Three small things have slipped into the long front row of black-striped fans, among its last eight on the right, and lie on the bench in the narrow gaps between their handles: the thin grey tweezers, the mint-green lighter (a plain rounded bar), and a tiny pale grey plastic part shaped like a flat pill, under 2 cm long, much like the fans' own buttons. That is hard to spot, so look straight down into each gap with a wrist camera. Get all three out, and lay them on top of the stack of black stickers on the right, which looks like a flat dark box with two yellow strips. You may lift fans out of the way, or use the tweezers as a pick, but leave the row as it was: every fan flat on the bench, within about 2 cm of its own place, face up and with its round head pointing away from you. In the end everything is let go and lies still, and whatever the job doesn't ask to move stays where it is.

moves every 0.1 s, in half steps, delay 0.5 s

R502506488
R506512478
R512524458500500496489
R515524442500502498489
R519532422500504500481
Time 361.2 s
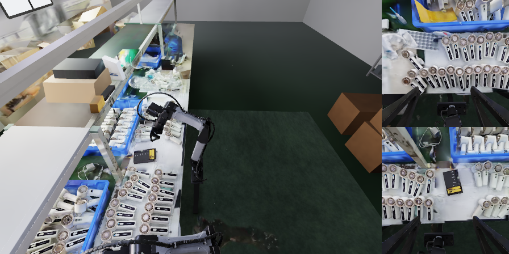C543 R441709459450587501505502600094 L438709286456590503505499600093

R523540412500508498487
R525550396498512498478
R525556388498514496484
R525564382498518496476
R523564382498520498484
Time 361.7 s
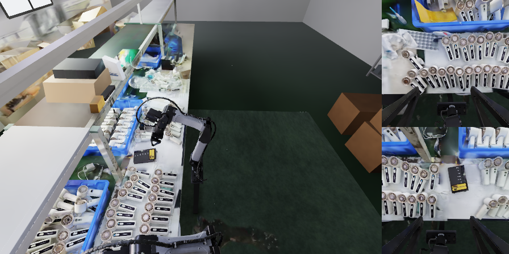C543 R443714450455589499500502600081 L438709286456590503505499600093

R519566380498524498476
R515570378498524496484
R515574376496524496477
R517576374496522496484
R517578374494520494482
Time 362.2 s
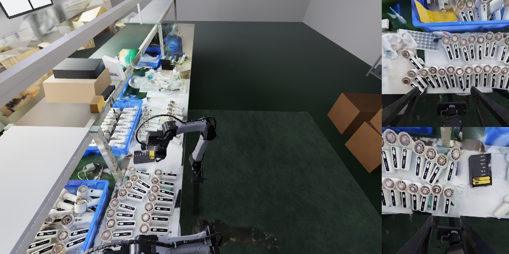C543 R451727424463593497494501600045 L438709286456590503505499600093

R517580372494518492491
R517580372494516488500
R519574368492514486500
R515566376488512486500
R515564392488510486500
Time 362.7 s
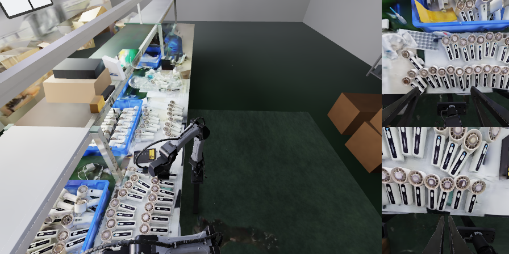C543 R458743397470595499496500600005 L438709286456590503505499600093

R511560426490508490500
R507558448492508494500
R504544468494506498500
R502536484496506498500
R504526494
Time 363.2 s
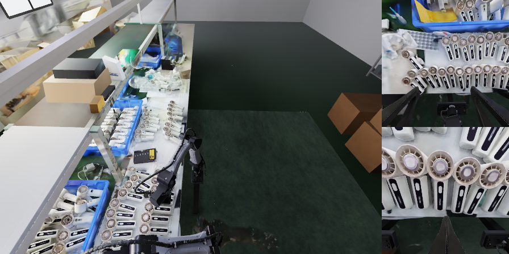C543 R463761373479598500499499600000 L438709286456590503505499600093

R504518500
R504514502
R504512504
R506512506506502498500
R506512508506502498500
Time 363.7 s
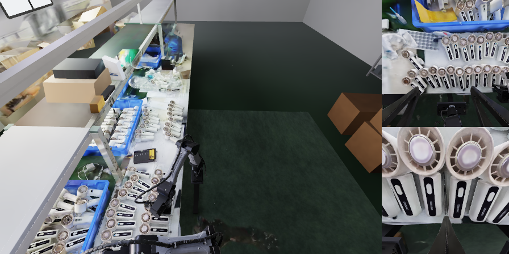C543 R464770365482598497502504600000 L438709286456590503505499600093

R506510508
R504506506
R502504504
R502502504
hold
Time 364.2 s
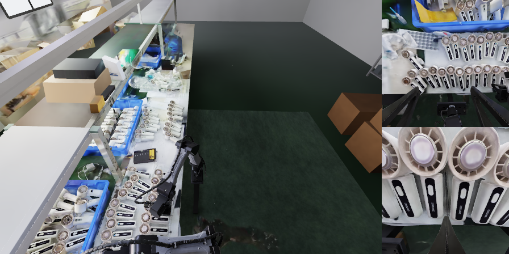C543 R463771364482598496503505600000 L438709286456590503505499600093

hold
hold
hold
R498500500500492500506
R498502500500486500500
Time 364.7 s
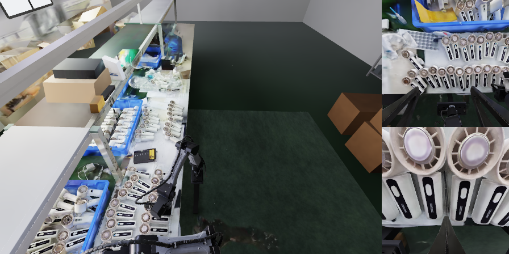C543 R464772364482598497503504600000 L438709286456590503505499600093

R498514498500486500500
R498522496500488500500
R496530492498490502500
R496536490496492502500
R494532490496494502500
R494526486496496502500
R494518490
R494512490
R494508494496496502515
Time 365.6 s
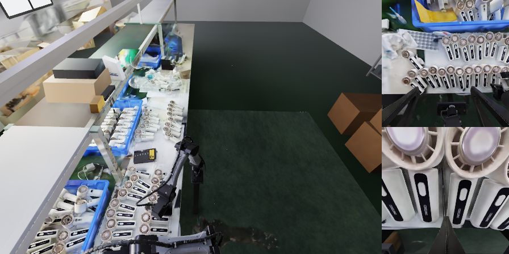C543 R465776366483599499499501600000 L438709286456590503505499600093

R496508496496496502515
R496512498496496502510
R496512496
R494512494
R494512492
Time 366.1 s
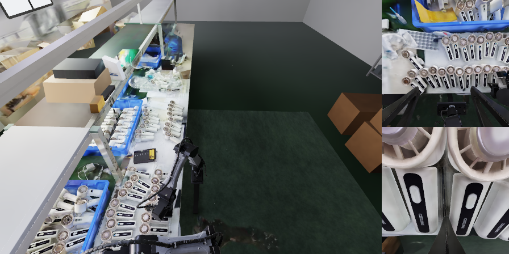C543 R465780365483599498498501600003 L438709286456590503505499600093

R494512492
R494514494
R494512496
R494508496
R496508496
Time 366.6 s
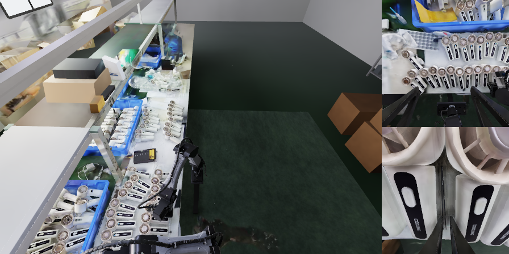C543 R465782366483598497498502600015 L438709286456590503505499600093

R496506494
R496508496
R494506496
R496506496498496500495
R498504494500498500495
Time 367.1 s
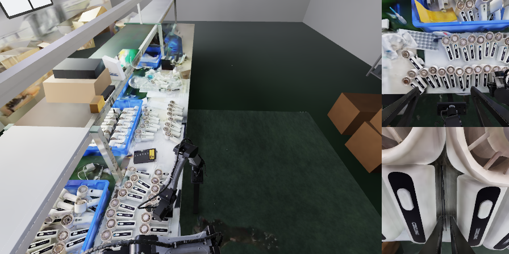C543 R465783366483598497498502600015 L438709286456590503505499600093

R500500496500498500495
R500500496500500500495
R498500498500500500495
R500500498500500500495
R500500498500500500495
R500500498500500500495
R498500500500502500506
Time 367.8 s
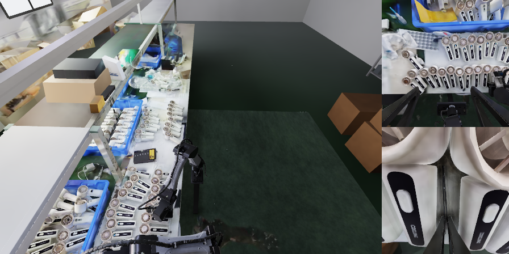C543 R465784365482598496496503600008 L438709286456590503505499600093

R498500500
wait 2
R500490498
R500480498
R500462498
R498446498
R498418498
R500394500
R494368514
R490348530
R471374580
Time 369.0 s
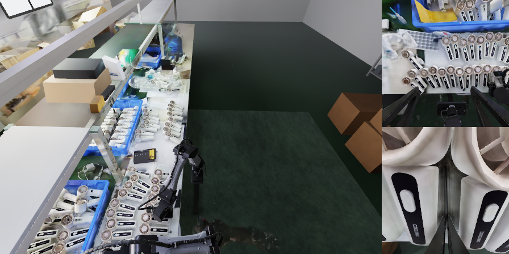C543 R465783365483598497496502600006 L438709286456590503505499600093

R449410625
R442450663
R444474671504494496500
R448480659502488498500
R445478649498484500500
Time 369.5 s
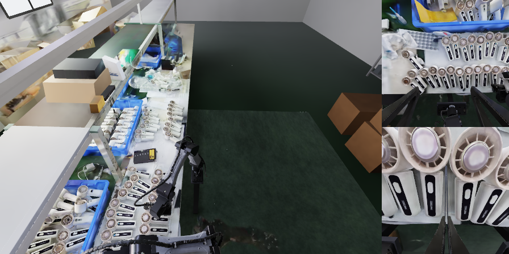C543 R463768365483598497496503600006 L438709286456590503505499600093

R443476645496484502500
R441476641496482504500
R439478639496482506500
R439478637494480506500
R437478637494480506500
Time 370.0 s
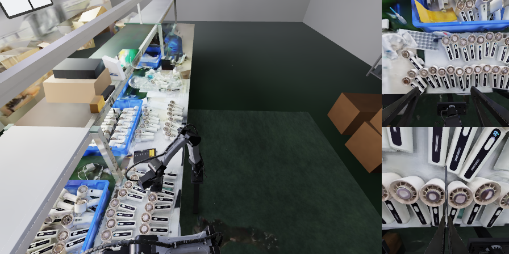C543 R449762396484599500503500600006 L438709286456590503505499600093

R431478635496480506500
R425480633496480508500
R425482633496480508500
R433494621496482506500
R437504609498482506500
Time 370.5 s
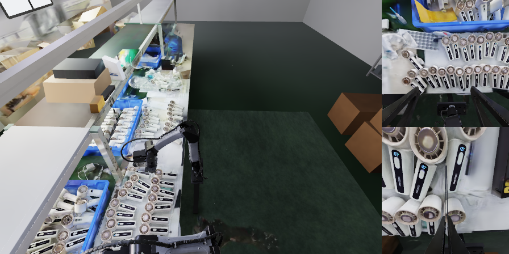C543 R436762429486599501504500600006 L438709286456590503505499600093

R457528568496484506500
R470544540496486508500
R480538514496488508500
R486534502496492508500
R488522498496494508500
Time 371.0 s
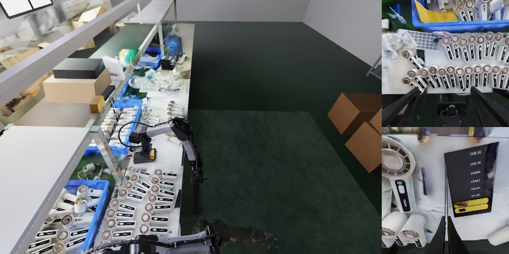C543 R422764459486599500502500600006 L438709286456590503505499600093

R490514498496498508500
R492502498496498508500
R494496496496498508500
R498494496494498506500
R500494496494500504500
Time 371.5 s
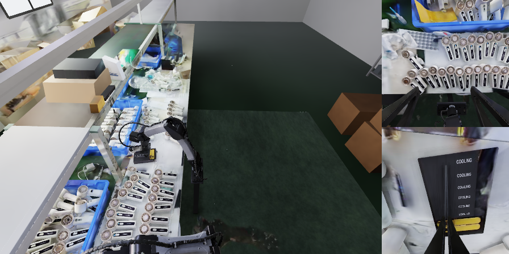C543 R418774467487599499497501600006 L438709286456590503505499600093

R502492496494500502515
R502492496496500502515
R502492496496500502510
R502492496
R502492498
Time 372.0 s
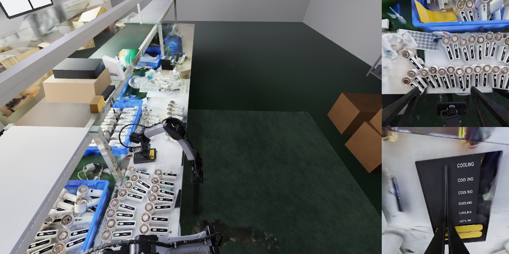C543 R417776467485599499496500600006 L438709286456590503505499600093

R502492498
R502492498
R502492498
R502492498
R500492498
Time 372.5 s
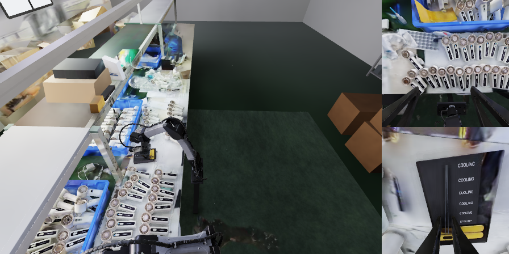C543 R417776467485599497496502600020 L438709286456590503505499600093

R498492500
R498494500
R498496500
R498496500
hold
hold
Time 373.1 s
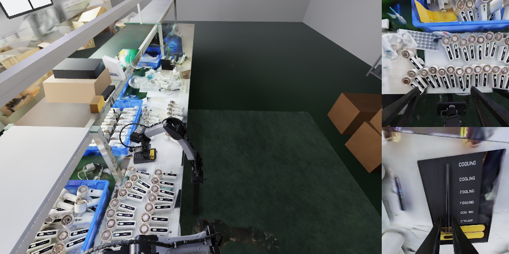C543 R417776467484599497496503600020 L438709286456590503505499600093

hold
R498486502
R498470502
R498440498
R494412496
R506408458
R523418420498502500500
R543454370494502496500
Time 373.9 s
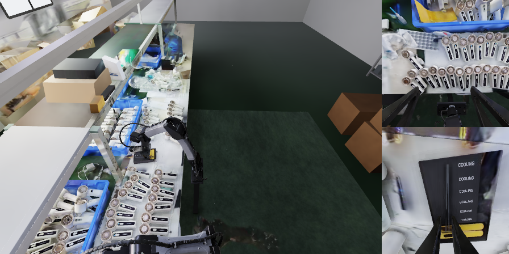C543 R418775467484599497496503600020 L438709286456590503505499600093

R554482347492506492500
R560508339492510490495
R556514341492514490495
R550510343492518494494
R546506346494520496500
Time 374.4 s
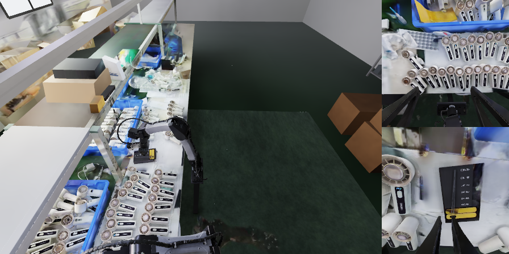C543 R418759459481598496493502600020 L438709286456590503505499600093

R544504346494522498500
R542506346494522498500
R538506346494522500500
R532506344494522500500
R524508340494522500495
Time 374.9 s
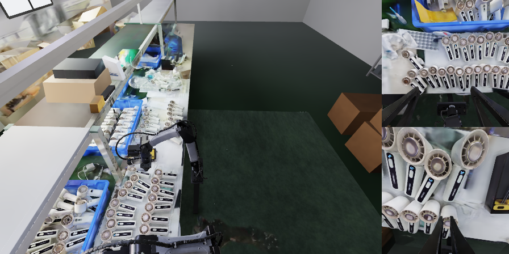C543 R429758424486599491489508599014 L438709286456590503505499600093

R522512338496522500495
R524516338496522500500
R528516338496522500500
R530516342498522498500
R530518344500520498500
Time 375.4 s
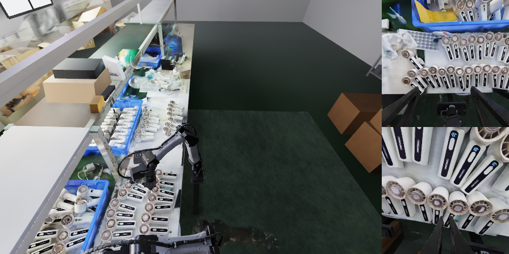C543 R442757390487598486490513599012 L438709286456590503505499600093

R527536366504520498495
R525554388508518498495
R513576436522516498500
R502588466534514500500
R494580494536512502500
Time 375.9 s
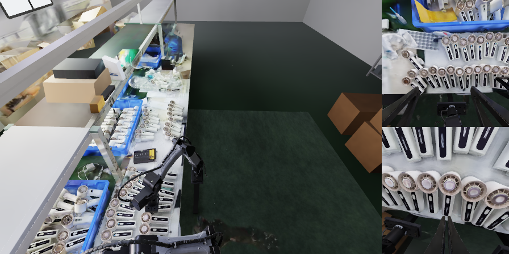C543 R450756354487597480493519598007 L438709286456590503505499600093

R492570512532510502506
R494548522524508504500
R492532518518506504500
R490526510512506504500
R488526506510506504500
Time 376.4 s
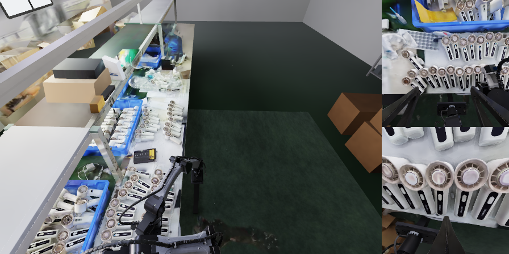C543 R456764332487598484497515599000 L438709286456590503505499600093

R490530508510504504500
R490530506510504504500
R492528506508504502500
R494518502506502502500
R496506502
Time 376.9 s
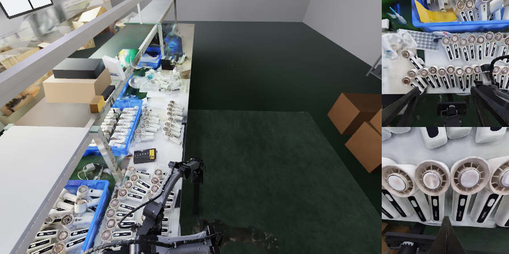C543 R455767334487599493499507600000 L438709286456590503505499600093

R498496498
R500496500
R500496498
hold
hold
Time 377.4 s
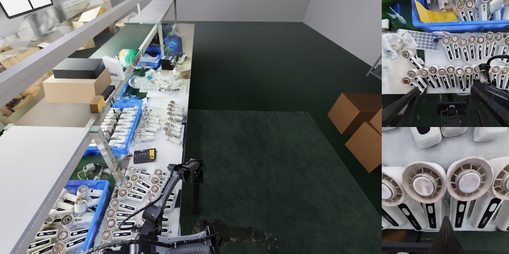C543 R454771335486599498501503600000 L438709286456590503505499600093

hold
hold
hold
R504510500498502500500
R508520500498504500500
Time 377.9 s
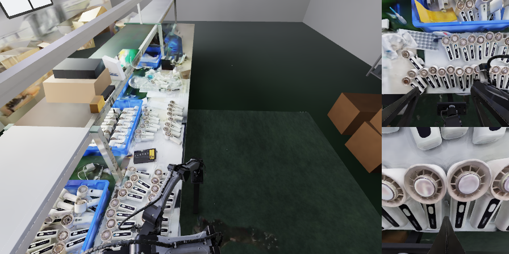C543 R454771335485599498501503600000 L438709286456590503505499600093

R508532500
R506532498
R500528492494502502500
R498526490494502502500
R498520490492500502500
R498522492494500502500
R500518496
R498506492
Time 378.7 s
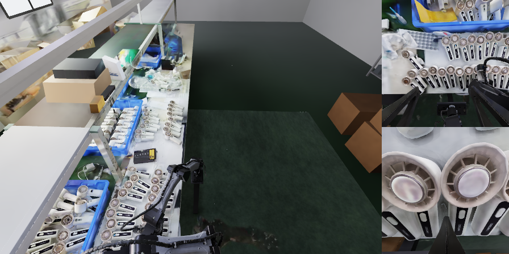C543 R455777336487599500502500600000 L438709286456590503505499600093

R500506496496500500519
R502510500498500500519
R502512502498500500512
R502512502
R502516502
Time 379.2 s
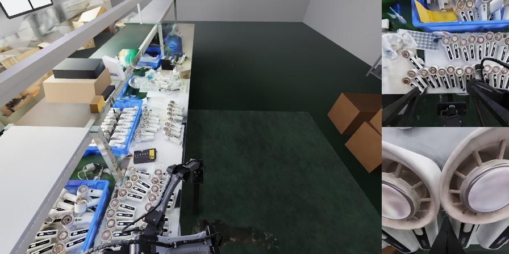C543 R455781336486599499503501600000 L438709286456590503505499600093

R502516500
R502518500
R502520500
R502516498
R502514498
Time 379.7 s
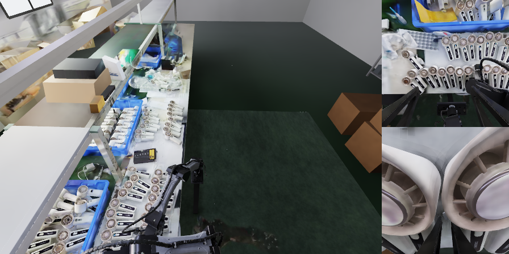C543 R455783336486599499503502600019 L438709286456590503505499600093

R502514498
R502514498
R502514498
R502514498
R502514498498500500495
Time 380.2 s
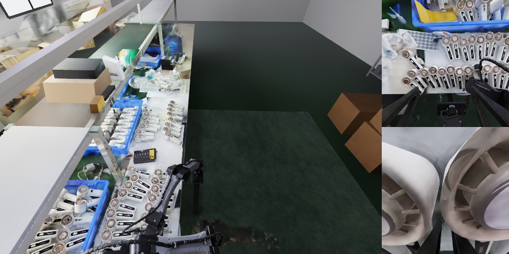C543 R455784336485599499503502600019 L438709286456590503505499600093

R502514498498500500495
R502514500498500498493
R502514502500500498494
R502514504500500498495
R504514504500500498495
R502514504500500498495
R502514504500500498495
R502514504500500498506
R504514504
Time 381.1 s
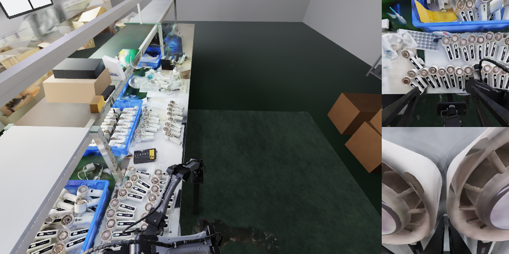C543 R455784335485599498502503600009 L438709286456590503505499600093

R504514504
R504514504
R502514504
R502514504
R502514504
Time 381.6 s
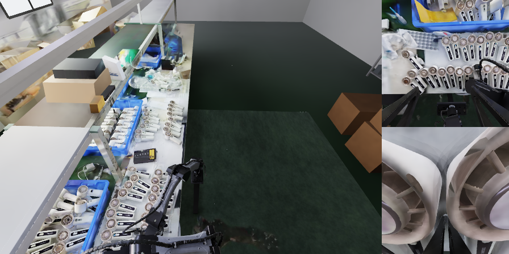C543 R455784335485599498502503600009 L438709286456590503505499600093

R504514504
R502504504
R504492504
R502474504
R502456502
R502424500
R502400500
R500382518484500498500
R500374538472500496500
R495402592478498496500
R469416620480498500500
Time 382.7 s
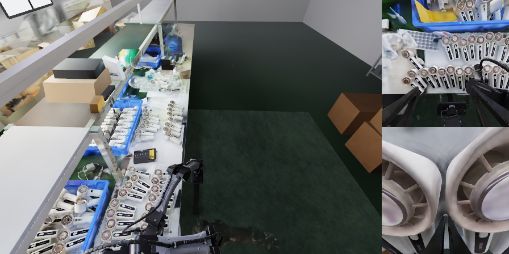C543 R455782335485599497502503600009 L438709286456590503505499600093

R453446642486496502500
R453472648492492502500
R457484646494488502500
R461482644494486504500
R459480644494484506500
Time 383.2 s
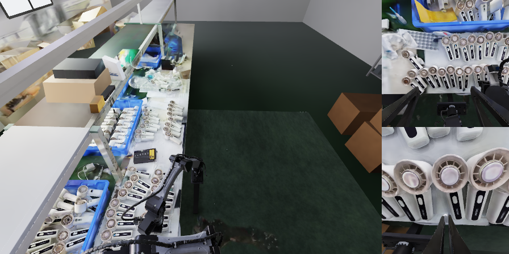C543 R456765344487599492504509600009 L438709286456590503505499600093

R459478648494484506500
R459480650496482506500
R464484652498482504500
R466486652498480504500
R468488652500478504500
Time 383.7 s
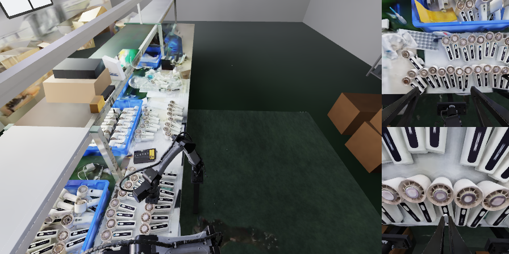C543 R447763378488599493507507599009 L438709286456590503505499600093

R470490652500478504500
R470490652500478504500
R472490652500478504500
R472490652502476504500
R465490650502476504500
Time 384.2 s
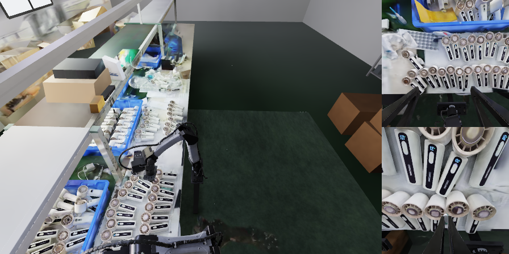C543 R438761412488599495508506600009 L438709286456590503505499600093

R457492650502476504500
R461506638502476502500
R465518626500478502500
R475542586498480502500
R479560556498482502500
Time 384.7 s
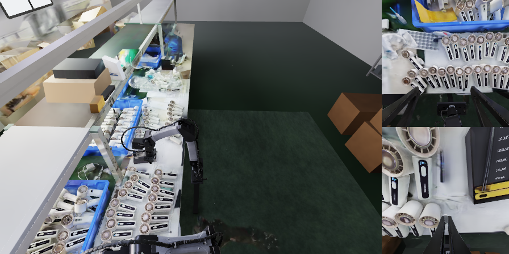C543 R432761447488599498506503600009 L438709286456590503505499600093

R482558522496484504500
R486552506496488506500
R490540498496490506500
R490528494496494506500
R490518494496494506500
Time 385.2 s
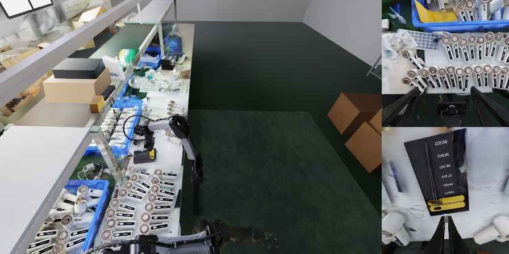C543 R426766475489599500502501600009 L438709286456590503505499600093

R494512494494496504500
R496508492494496504500
R498508492494496502500
R498508492494496502515
R500508492494496502515
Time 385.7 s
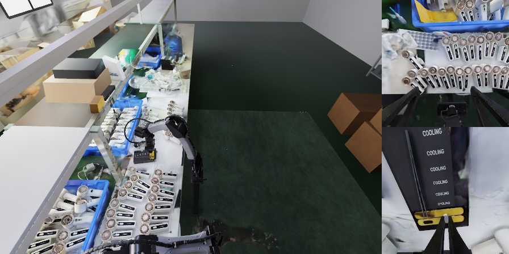C543 R425774477489599500497500600009 L438709286456590503505499600093

R500506492494496502510
R500504494
hold
hold
hold
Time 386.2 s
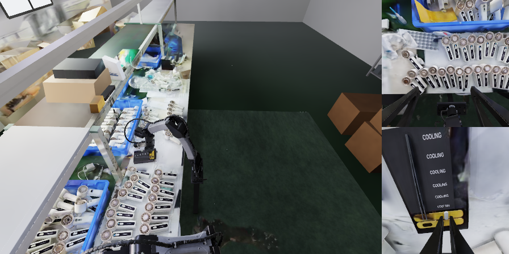C543 R424774477487599500497500600018 L438709286456590503505499600093

hold
hold
hold
R502488500
R502476500
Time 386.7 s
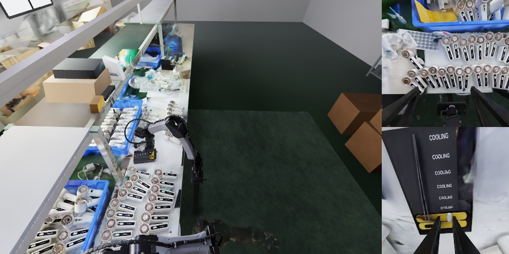C543 R424775476486599497495502600023 L438709286456590503505499600093

R504448498
R502422496
R514406470502504504500
R531398442502506506500
R561418401500510506495
R579446369500512504495
R591474359498516500493
R587482363500522502500
R581482371502526506494
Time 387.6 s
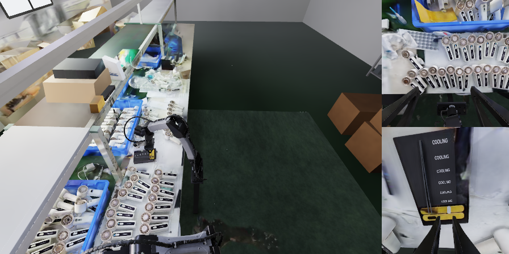C543 R425769475487599497496503600023 L438709286456590503505499600093

R579480373502528508500
R577480375502530508495
R579484377502532508500
R579486381502534508500
R577488387502536508500
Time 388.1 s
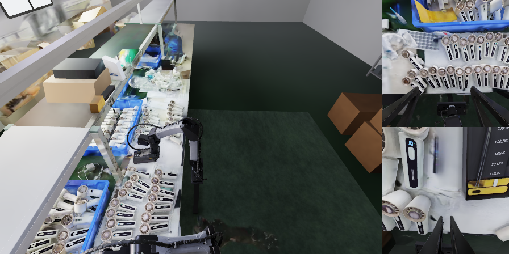C543 R440762448487599495496505600014 L438709286456590503505499600093

R563502407502538508495
R551520425502538508495
R530540460502532508500
R510552478502526510500
R492542492502520512500
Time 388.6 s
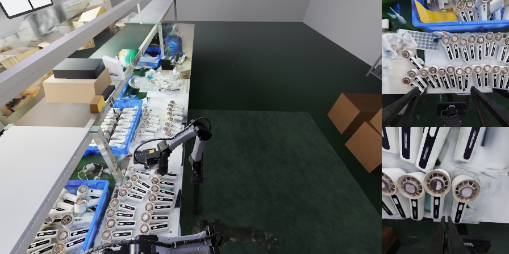C543 R457761418485599495499505600006 L438709286456590503505499600093

R484526492500514514506
R480506492498510514500
R482498494500508512500
R486494498500506510500
R488492502502504510500
